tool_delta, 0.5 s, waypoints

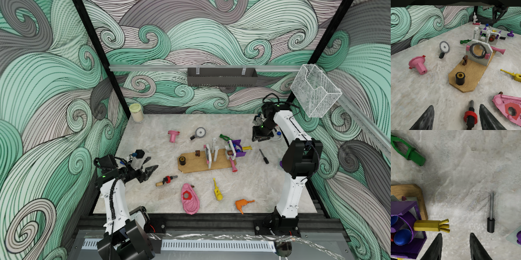R 347 729 546, -16 99 7, 99 15 7, 34. L -202 667 365, 67 36 65, 69 -1 -72, 58. Camera 861, 0 76 65, 100 0 0

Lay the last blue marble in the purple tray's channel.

R591687533455528536504 L500500500500500500501
